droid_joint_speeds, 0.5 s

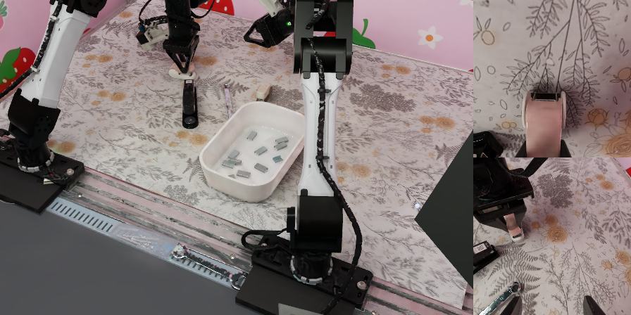R joints 24 136 116 -31 -46 -40, 485 32 139, 12 83 -55, 99 -16 -3, 49. L joints -14 131 104 -63 1 -116, 427 199 36, 1 -2 -100, 98 21 1, 22. Camera -535 -444 795, 65 34 -69, 45 -89 -2

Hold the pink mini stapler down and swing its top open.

[0.00, 0.00, 0.00, 0.00, 0.00, 0.00, 0.50, 0.00, 0.00, 0.00, -0.01, -0.01, -0.01, 0.59]
